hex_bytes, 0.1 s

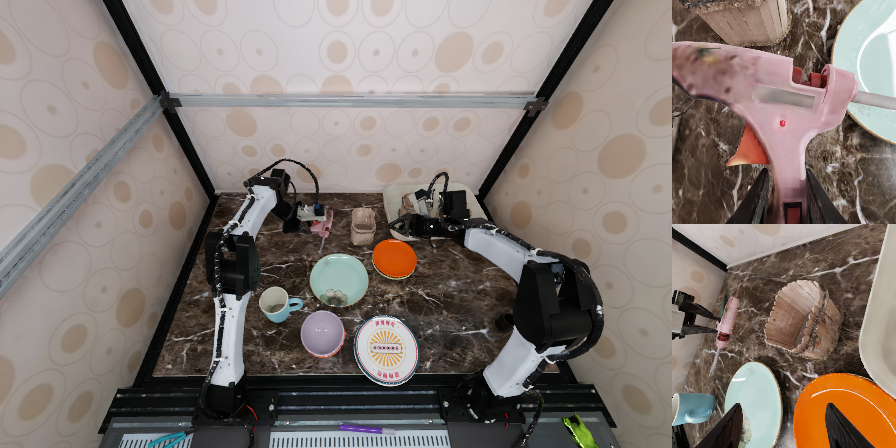R 201 635 512, -71 55 44, 70 63 34, 59. L -87 691 547, 53 84 9, -2 12 -99, 25. Camera 794, 1 77 64, 100 -1 0

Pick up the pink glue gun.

88B72C8858977168BB5FE8658628217CD860830FFF
